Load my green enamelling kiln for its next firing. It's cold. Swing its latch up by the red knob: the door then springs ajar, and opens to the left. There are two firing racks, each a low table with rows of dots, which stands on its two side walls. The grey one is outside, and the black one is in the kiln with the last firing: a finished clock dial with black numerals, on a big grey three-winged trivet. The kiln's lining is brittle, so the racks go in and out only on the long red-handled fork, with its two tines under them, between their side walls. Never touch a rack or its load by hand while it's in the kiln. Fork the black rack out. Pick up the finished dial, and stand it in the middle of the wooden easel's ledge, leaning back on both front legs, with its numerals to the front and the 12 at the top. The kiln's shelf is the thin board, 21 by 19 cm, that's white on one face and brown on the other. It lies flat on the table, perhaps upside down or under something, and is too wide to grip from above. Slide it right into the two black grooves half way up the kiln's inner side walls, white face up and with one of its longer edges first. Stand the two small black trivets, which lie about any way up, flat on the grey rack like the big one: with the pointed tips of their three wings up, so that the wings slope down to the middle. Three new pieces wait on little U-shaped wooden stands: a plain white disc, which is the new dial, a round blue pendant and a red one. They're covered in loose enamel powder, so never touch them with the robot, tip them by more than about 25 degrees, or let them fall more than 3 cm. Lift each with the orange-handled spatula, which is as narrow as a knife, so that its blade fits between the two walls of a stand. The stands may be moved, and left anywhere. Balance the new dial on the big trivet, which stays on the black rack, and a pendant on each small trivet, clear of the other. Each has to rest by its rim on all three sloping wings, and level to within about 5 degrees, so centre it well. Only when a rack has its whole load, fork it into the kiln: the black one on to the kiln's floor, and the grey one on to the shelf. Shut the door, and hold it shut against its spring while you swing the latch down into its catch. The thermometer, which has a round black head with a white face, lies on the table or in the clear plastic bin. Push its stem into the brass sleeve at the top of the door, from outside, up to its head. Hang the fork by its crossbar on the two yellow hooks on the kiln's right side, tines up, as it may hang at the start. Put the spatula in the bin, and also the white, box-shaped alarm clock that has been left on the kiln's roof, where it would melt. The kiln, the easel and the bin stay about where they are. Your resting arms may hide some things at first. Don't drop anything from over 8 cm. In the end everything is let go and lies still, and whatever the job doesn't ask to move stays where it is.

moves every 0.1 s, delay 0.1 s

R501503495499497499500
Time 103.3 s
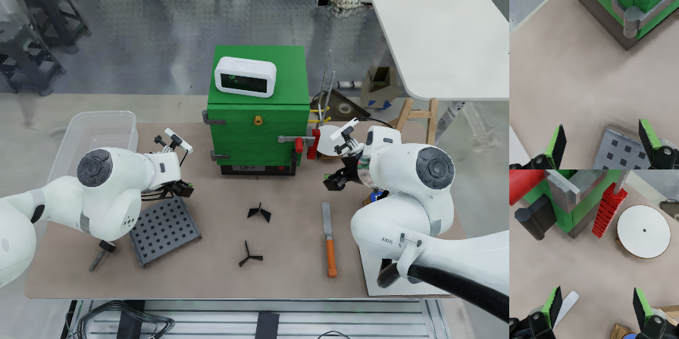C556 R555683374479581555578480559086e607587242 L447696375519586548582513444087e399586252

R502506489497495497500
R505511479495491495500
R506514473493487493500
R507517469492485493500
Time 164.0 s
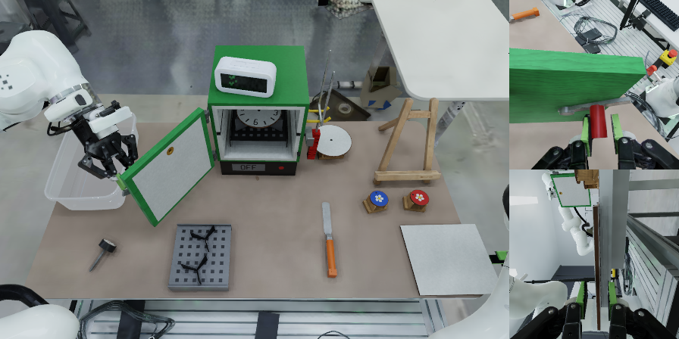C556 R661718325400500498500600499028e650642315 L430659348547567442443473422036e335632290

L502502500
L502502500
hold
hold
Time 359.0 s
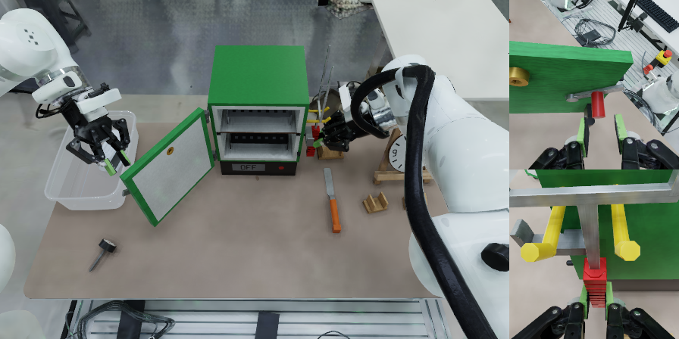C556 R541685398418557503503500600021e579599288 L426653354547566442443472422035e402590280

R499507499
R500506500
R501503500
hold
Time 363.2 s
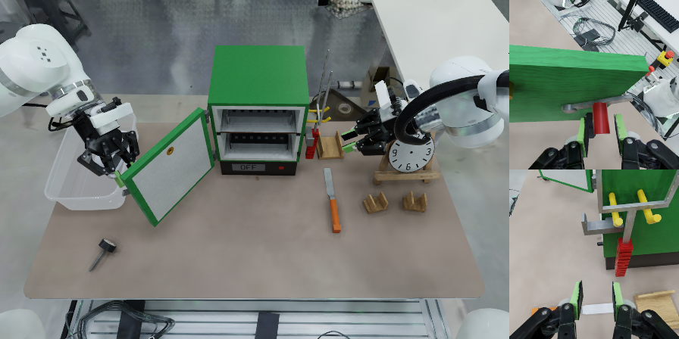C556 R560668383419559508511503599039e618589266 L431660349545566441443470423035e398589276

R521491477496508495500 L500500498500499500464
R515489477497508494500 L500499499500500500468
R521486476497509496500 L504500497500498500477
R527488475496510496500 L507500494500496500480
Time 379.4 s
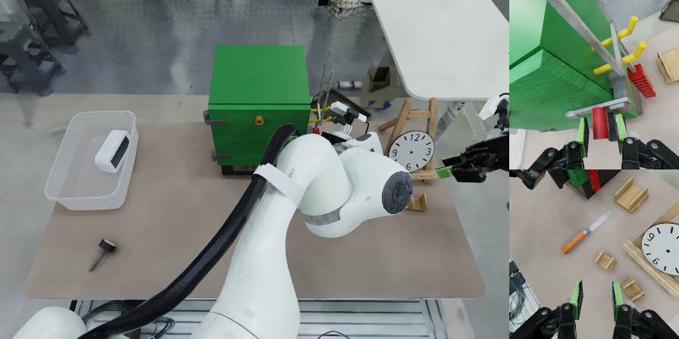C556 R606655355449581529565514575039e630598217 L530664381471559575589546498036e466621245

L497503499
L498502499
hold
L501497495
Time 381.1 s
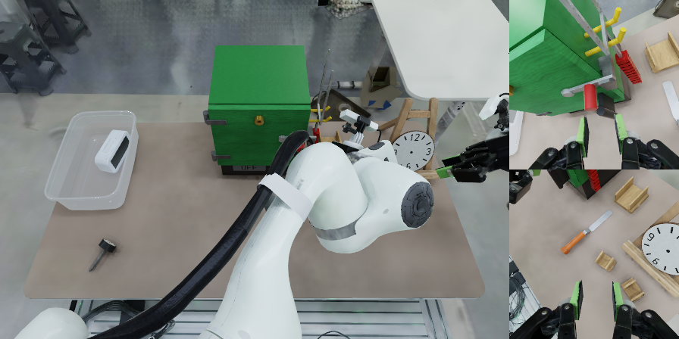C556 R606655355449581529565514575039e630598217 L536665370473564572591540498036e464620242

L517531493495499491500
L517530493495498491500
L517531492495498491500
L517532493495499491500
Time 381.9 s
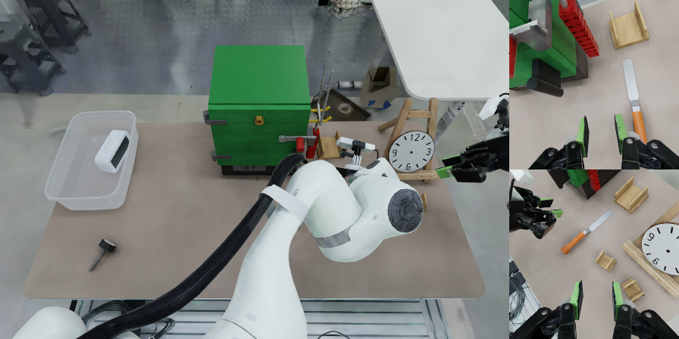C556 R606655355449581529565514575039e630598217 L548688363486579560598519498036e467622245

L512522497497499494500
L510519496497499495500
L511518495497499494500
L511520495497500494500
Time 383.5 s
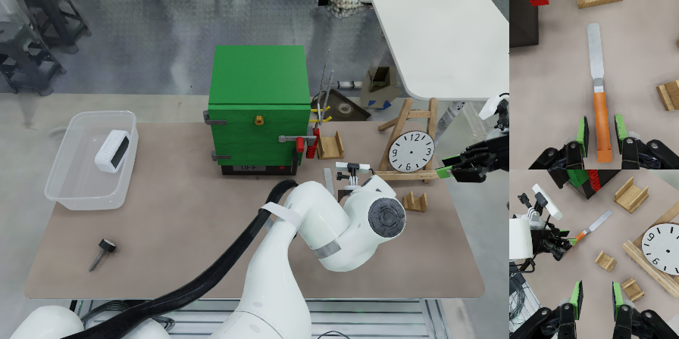C556 R606655355449581529565514575039e630598217 L558706358500586551600500500036e470627248

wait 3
L501506503
L501510506
L501513508
L501512509
L501512508
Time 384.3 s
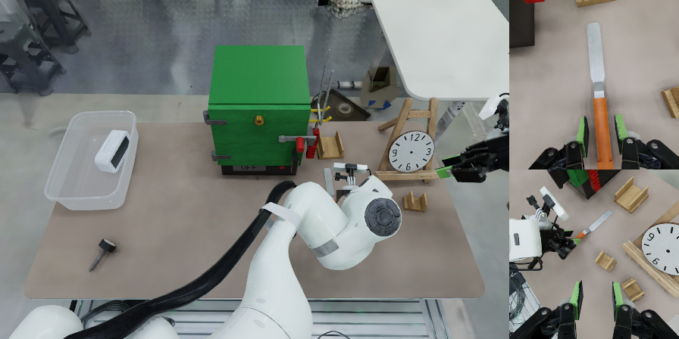C556 R606655355449581529565514575039e630598217 L558711360500586551600500500036e471629250

L501512508
L501512507
L501511506500501499500
L501506503500501499464
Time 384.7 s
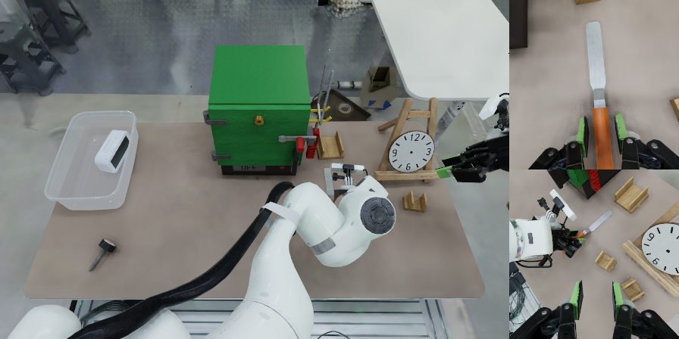C556 R606655355449581529565514575039e630598217 L558716363500586551600500500036e472631252

L500502501500500500464
L500499499499500500468
L500499499500500500477
L499499500500500500481
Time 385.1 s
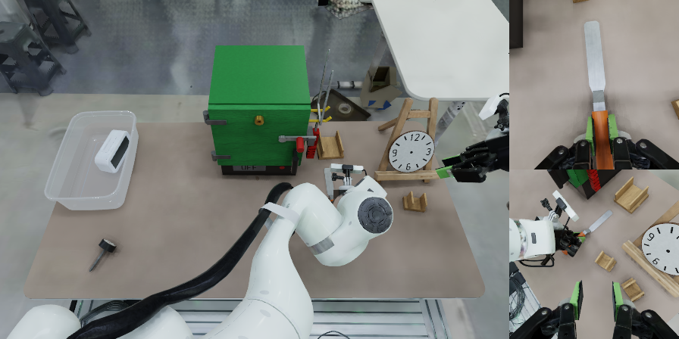C556 R606655355449581529565514575039e630598217 L558717364501586550600499499019e472632252

L499499500500500500482
L500499500500500500481
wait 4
L499492500
L499484500
L499480499
L500482499
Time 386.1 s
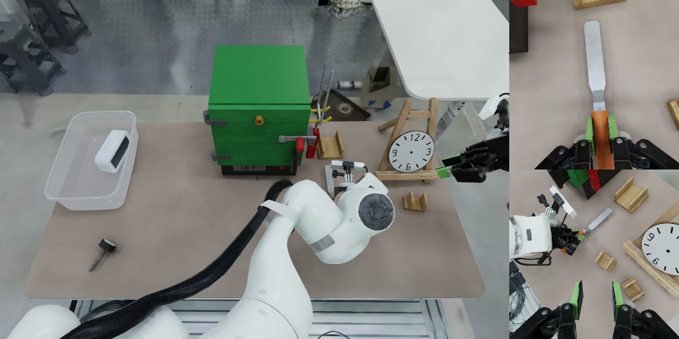C556 R606655355449581529565514575039e630598217 L558711364501586550600499499019e472630252

L500492500
hold
hold
hold
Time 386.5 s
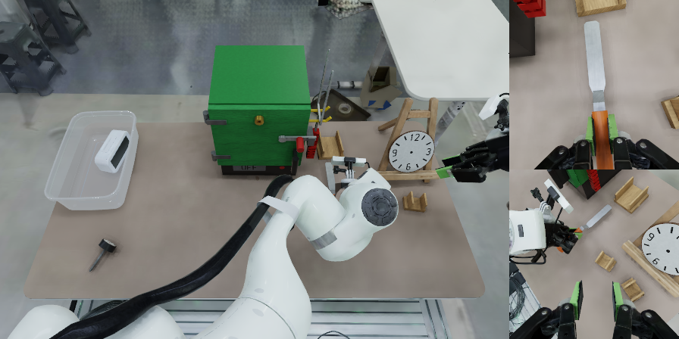C556 R606655355449581529565514575039e630598217 L557709364501586550600499499019e471628251

hold
L496499492
L492497484
L484494473
L479492470
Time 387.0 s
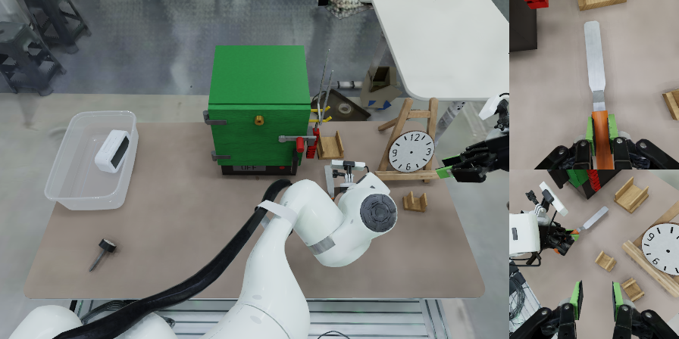C556 R606655355449581529565514574039e630598217 L555708358501586550600499499019e468625247

L478493470
L474494477
L469494483
L464494487
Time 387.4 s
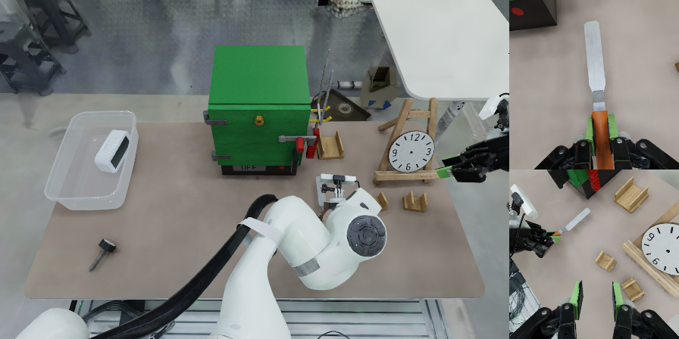C556 R606655355449581529565514574039e630598217 L544705348501586551600500500019e461617237

L477496490
L477497494
L471497499500499500490
L462496498e481486488
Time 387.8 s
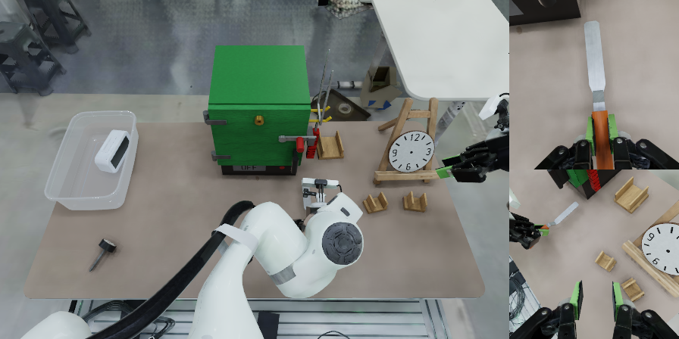C556 R606655355449581529565514574039e630598217 L533704346500586551600500500018e455611233

L475496496e486491490
L477497496
L471498497
L461496497500499500490
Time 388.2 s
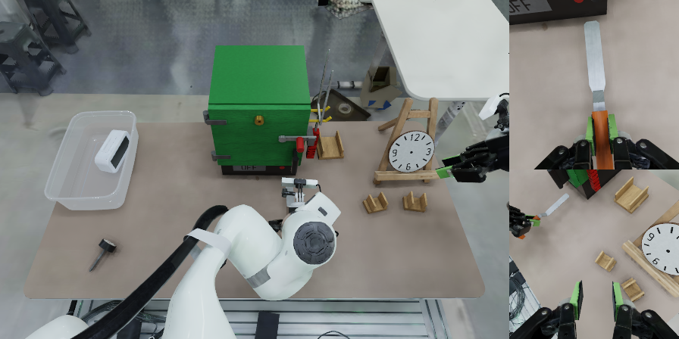C556 R606655355449581529565514574039e630598217 L521703345500586551600500501018e448607229

L475497496
L477496497
L472497498
L462496497
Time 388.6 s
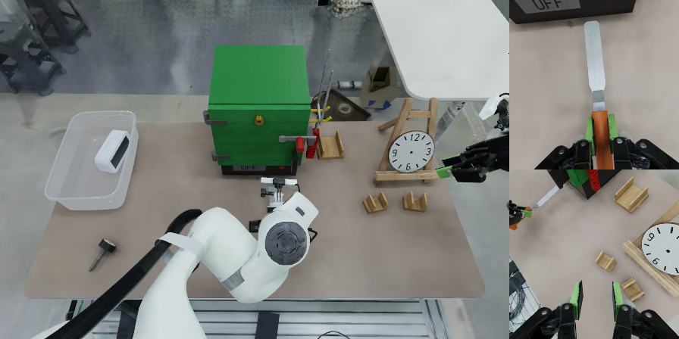C556 R606655355449581529565514574039e630598217 L509701344499586551600500502018e442604226

L476498496
L477496498500499500490
L471496500
L462494500
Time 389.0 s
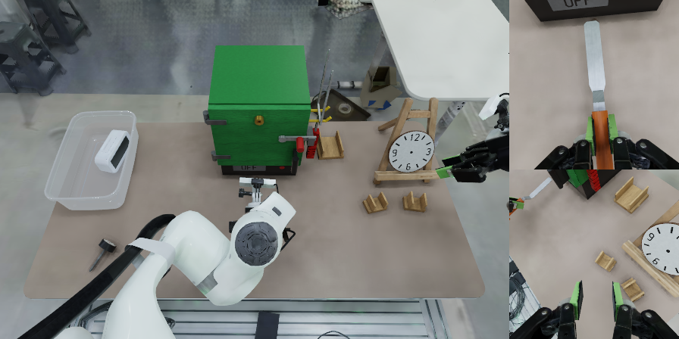C556 R606655355449581529565514574039e630598217 L497700344499586550600500503018e435601223

L476496498
L477495499
L471494501500499500490
L462493502
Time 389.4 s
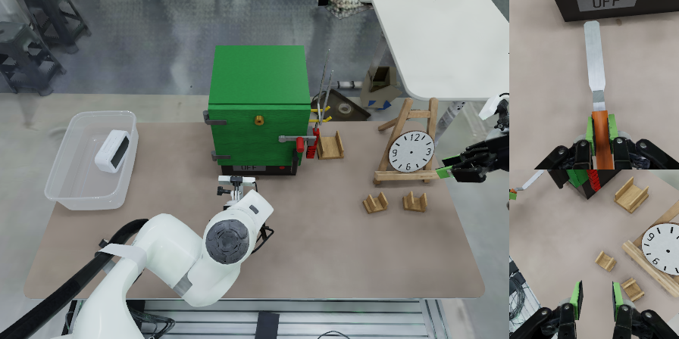C556 R606655355449581529565514574039e630598217 L485698344498586550600500503018e430600220

L476495500
L478494501
L472493503500499500490
L463491504
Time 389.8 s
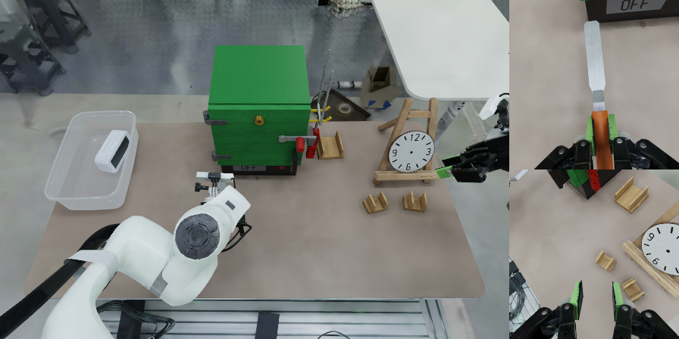C556 R606655355449581529565514574039e630598217 L474696346498586550600500504018e425599217

L476494501
L478493502
L472492504
L464490506499499500490
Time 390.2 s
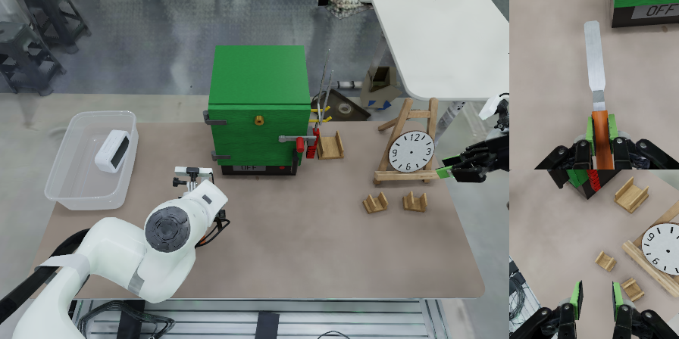C556 R606655355449581529565514574039e630598217 L462693348498586550600500504018e421600214

L478494502
L480493504
L473492507
L463491508500499500490
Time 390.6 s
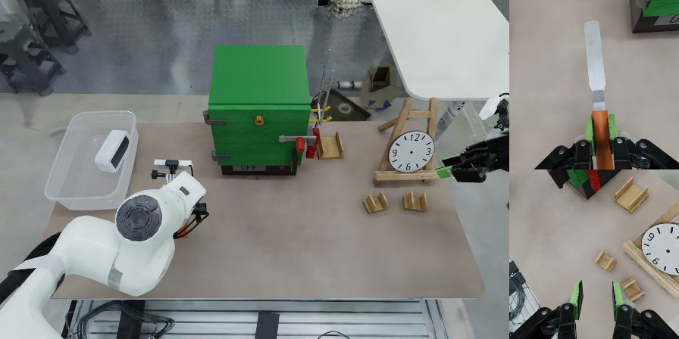C556 R606655355449581529565514575039e630598217 L451690351497587550600500505018e418600212

L477494504
L479495505
L473494509
L463492512500499500490
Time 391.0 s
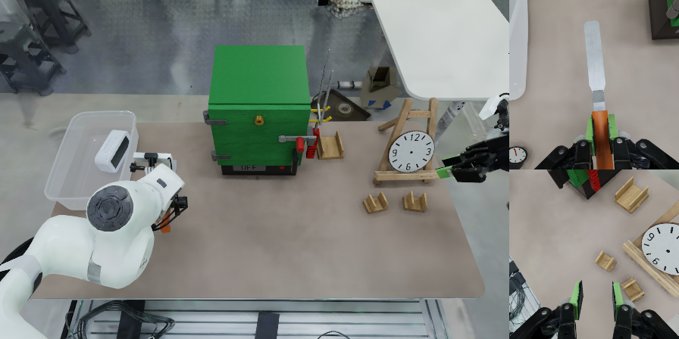C556 R606655355449581529565514575039e630598217 L440688354497587550600500506018e417600212

L477494508
L480496508
L473496511499499500490
L464495515
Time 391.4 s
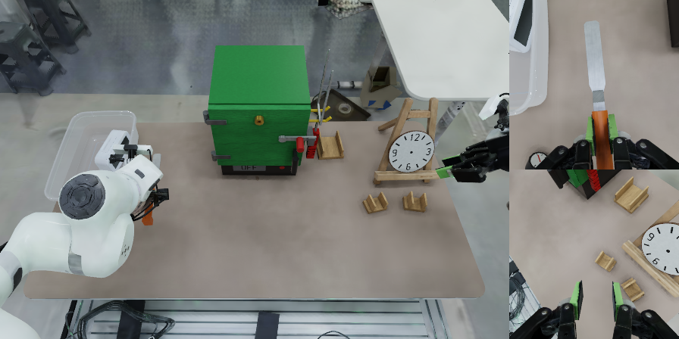C556 R606655355449581529565514575039e630598217 L429686358496587550600500507018e417598214

L479497511
L481496511
L475496513
L465496517500499500490
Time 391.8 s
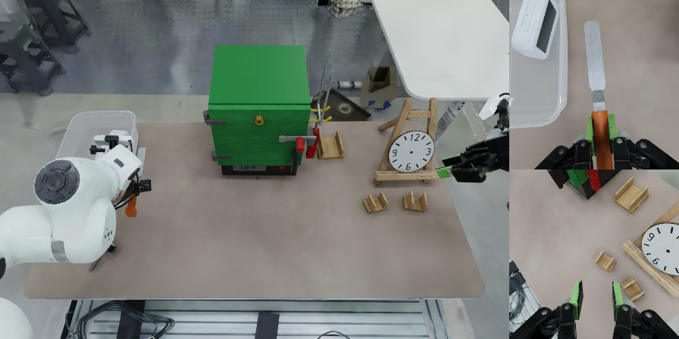C556 R606655355449581529565514575039e630598217 L418684362496587549600500508018e417596219

L479498513
L481498512
L475497514
L465497519500499500490
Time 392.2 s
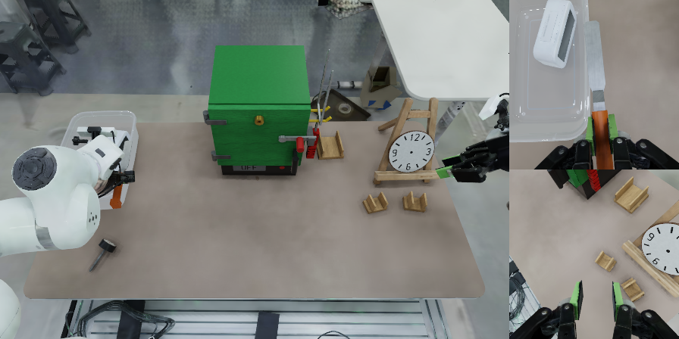C556 R606655355449581529565514575039e630598217 L408683368496587549600500508018e416593225

L478499515
L482498513
L476498514500499500490
L465498519
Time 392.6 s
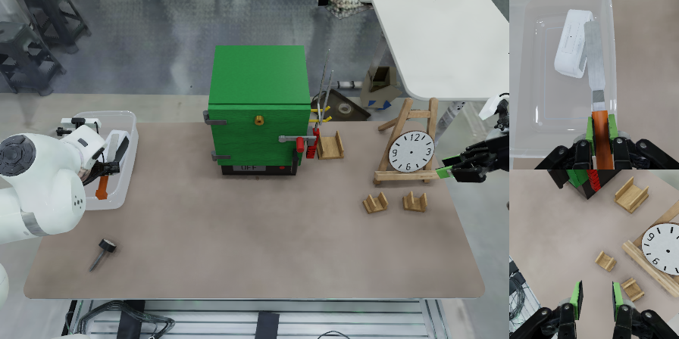C556 R606655355449581529565514575039e630598217 L397682374495587549600500510018e414590233

L478500515
L482502514
L477505514
L467508520500499500490
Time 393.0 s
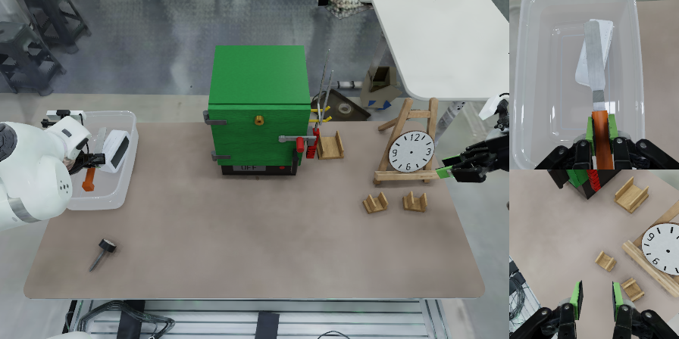C556 R606655355449581529565514575039e630598217 L388683380495587549599500510018e411588241

L478506516
L486511513
L484518511
L478525514500499500490
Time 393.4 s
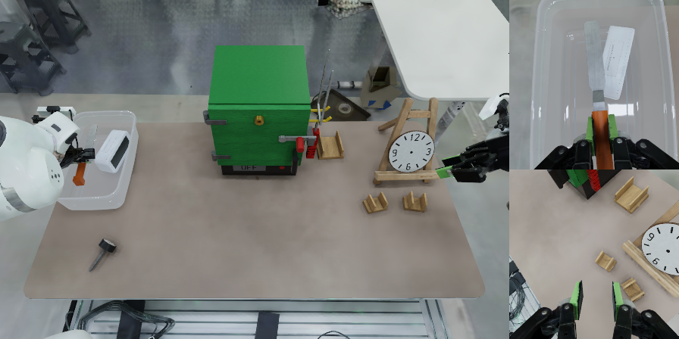C556 R606655355449581529565514575039e630598217 L379689385494587548599500511018e406586252

L486529511
L496530505
L499529501
L499526502
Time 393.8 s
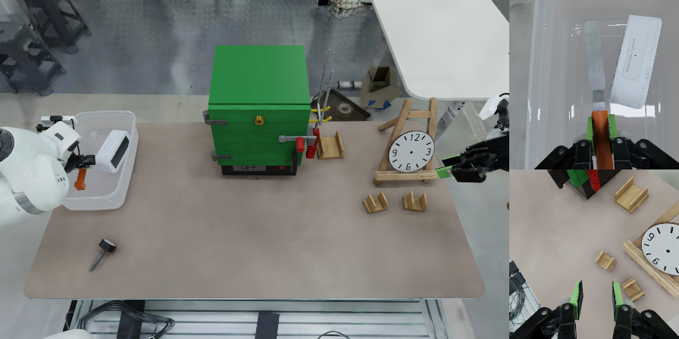C556 R606655355449581529565514575039e630598217 L375702388494587548599500512018e402586263

L500520502
L501517501
L500513501
L500510501
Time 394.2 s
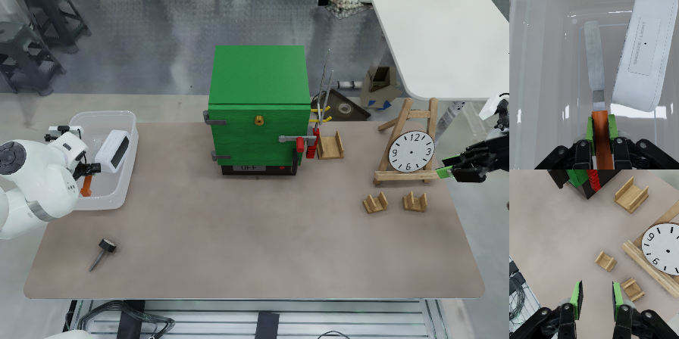C556 R606655355449581529565514575039e630598217 L375709388494587548599500512018e399587269

L500509501
L500508501
L499506501
L499505501
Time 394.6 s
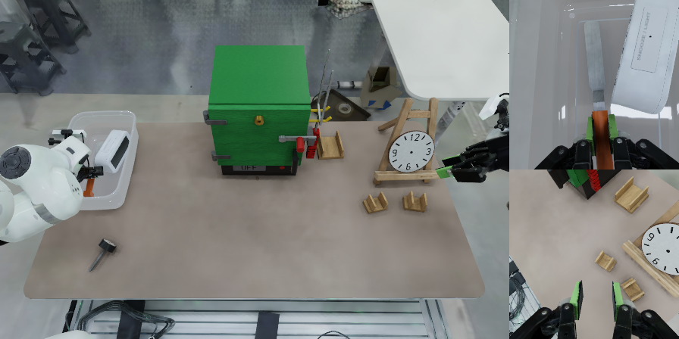C556 R606655355449581529565514575039e630598217 L375712388494587548599500512018e398588272

L500506501
L500508501
L500507501
L499503501
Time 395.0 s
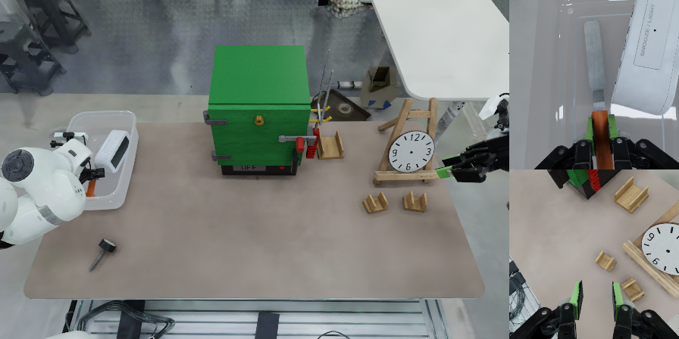C556 R606655355449581529565514575039e630598217 L375715388494587548599500512018e397588274

L500500501
hold
hold
hold
L500499500500500500516
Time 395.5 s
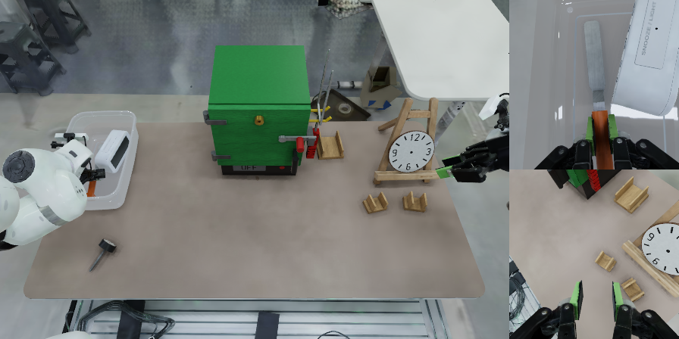C556 R606655355449581529565514574039e630598217 L375715388494587548599500511018e397589275

L500499500500500500516
L500500500500500500516
L500500500500500500508
hold
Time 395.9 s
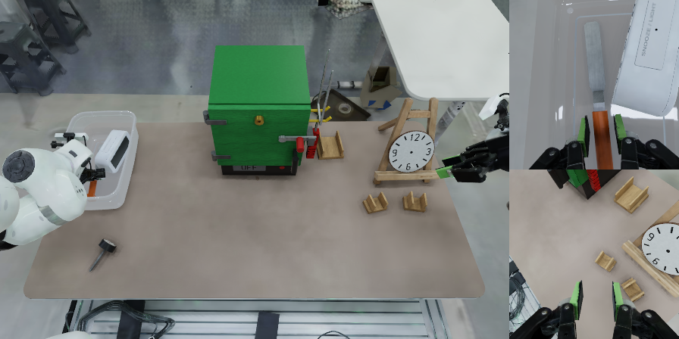C556 R606655355449581529565514574039e630598217 L375715389494587549599500511034e398588274

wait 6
L499490498500499499500
L499481496500498498500
L500464490500494496500
L501456486499491494500
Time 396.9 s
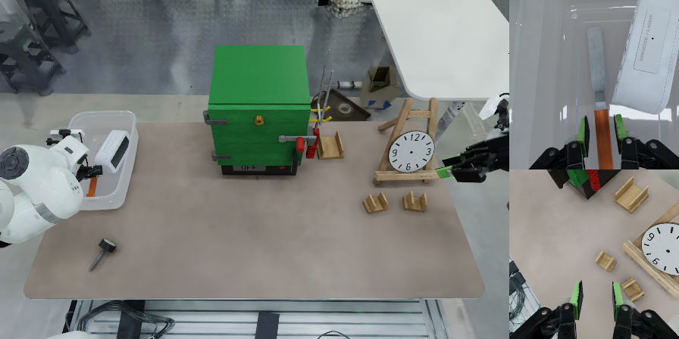C556 R606655355449581529565514575039e630598217 L375707387495587549599497516034e400587267

L503459484499488492500
L505468486499485489500
L506478487499484489530
L506479485499485490530
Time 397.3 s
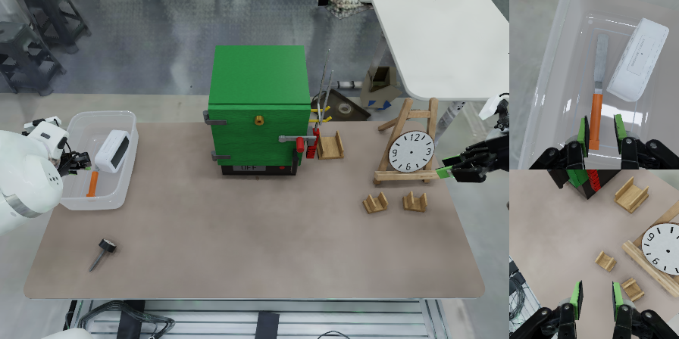C556 R606655355449581529565514575039e630598217 L377693382498588547591483537037e407586251

L508481483498484491526
L509485481498484491518
L510489481497484492509
L509490481497483492500
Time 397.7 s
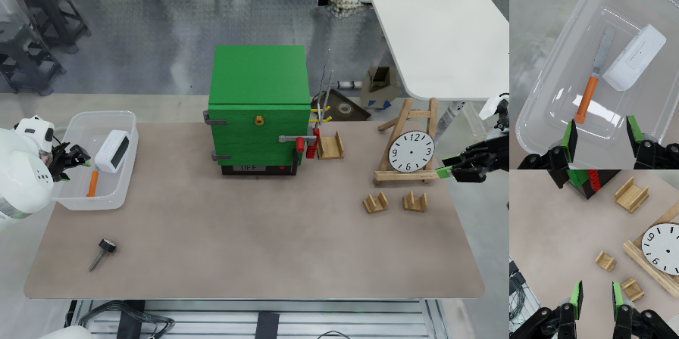C556 R606655355449581529565514575039e630598217 L380685374499590544577472558064e414588241

L510491480497483493500e515508477
L510493480497483493500e514508478
L510496479496483494500
L510496479496483494500
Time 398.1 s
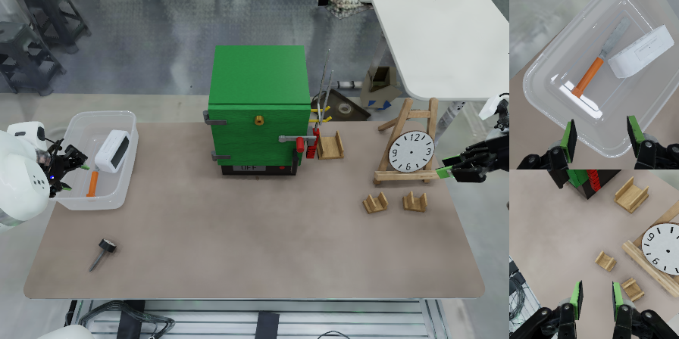C556 R606655355449581529565514575039e630598217 L384682366499592539556468576064e420592232

L510497480496482495500
L511500479495482496500
L511502480495482497500
L510502481495482497500
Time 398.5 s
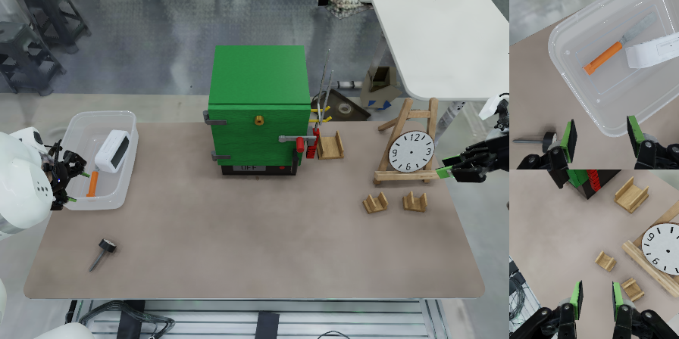C556 R606655355449581529565514575039e630598217 L389682358496594533531470590064e428596226

L509503481495482497500
L509504482495482497500
L509505484495482498500
L508507484494482499500
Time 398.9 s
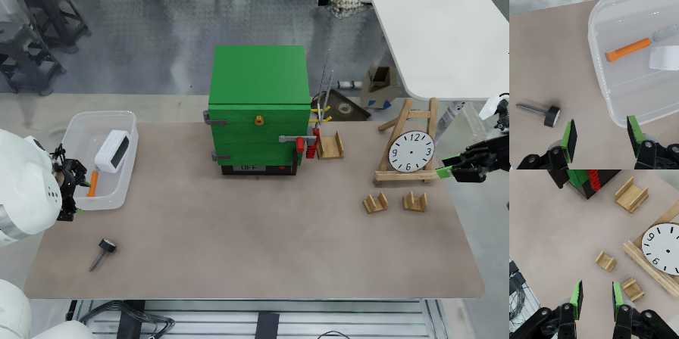C556 R606655355449581529565514575039e630598217 L393683350493597524504476597064e435601222

L508508485494482499500
L507508486494482500500
L507508487494482500500
L507508487494482500500
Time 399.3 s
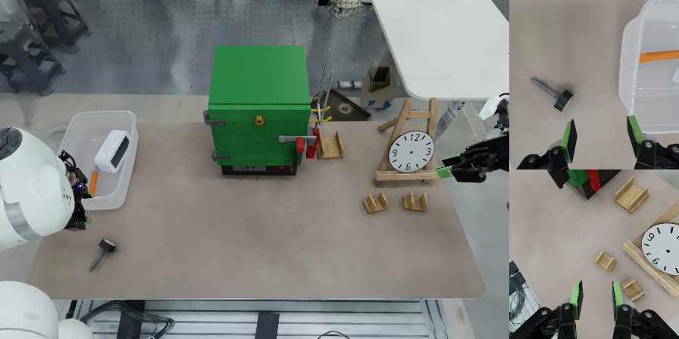C556 R606655355449581529565514575039e630598217 L397687344490599513478485596064e440605222

L507509488495482500500
L506510489495482500500
L505513491494482501500
L504514493494482501500
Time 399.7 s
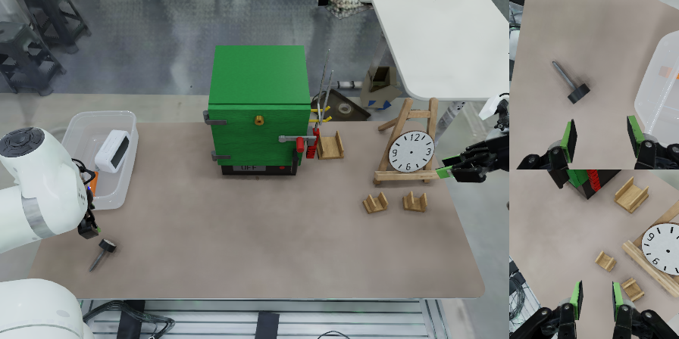C556 R606655355449581529565514575039e630598217 L399691338488599503452492587064e445607224

L504515495494482502500
L503516496494482502500
L502515496494482502500
L502514498495485502500
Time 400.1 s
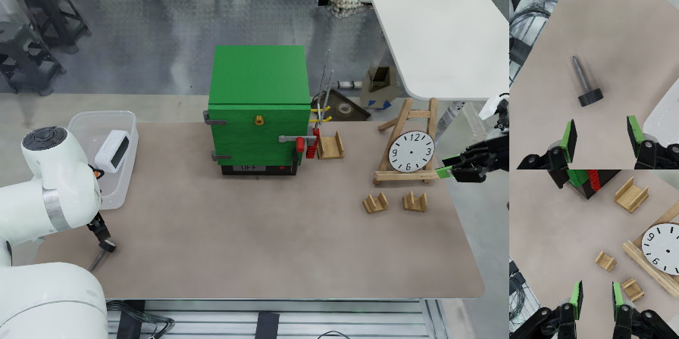C556 R606655355449581529565514575039e630598217 L400697336486599491430497572064e448607229

L502510499496490501500
L503508499497491501500
L501507498497491501500
L501508499497492501500
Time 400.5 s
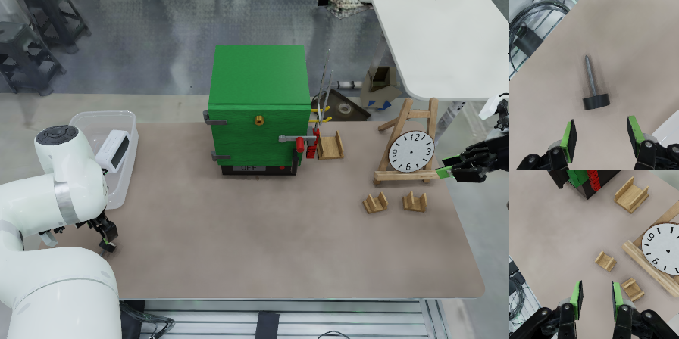C556 R606655355449581529565514575039e630598217 L401700335486598484421498561064e450607234

L502508499497492501500
L501505500498496500500
L501505500498496500500e497496507
L501506499498494500500
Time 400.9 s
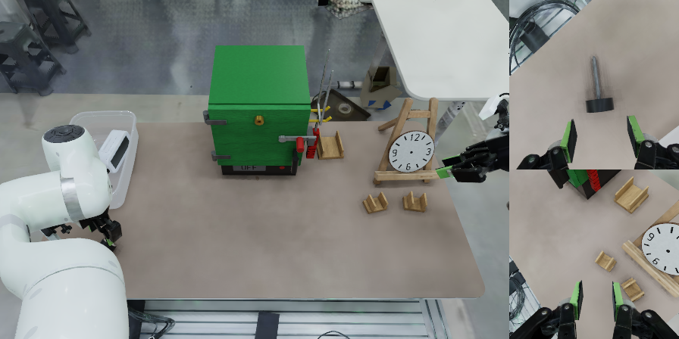C556 R606655355449581529565514575039e630598217 L402702334487597481416499554064e450606237

L500505499498496501500
L499501501
hold
hold
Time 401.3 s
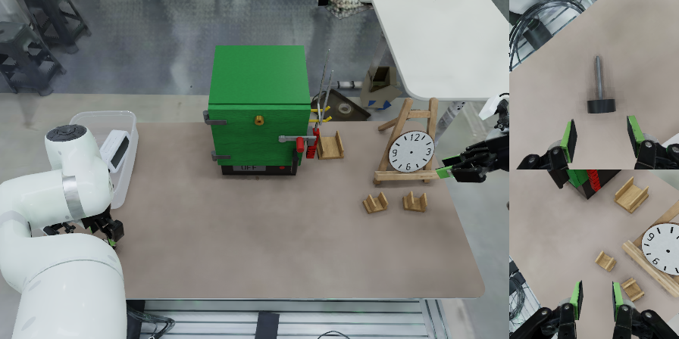C556 R606655355449581529565514575039e630598217 L402703334487597479414500551064e450605239

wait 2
L498506499
L498511498
L497516497
L498516498
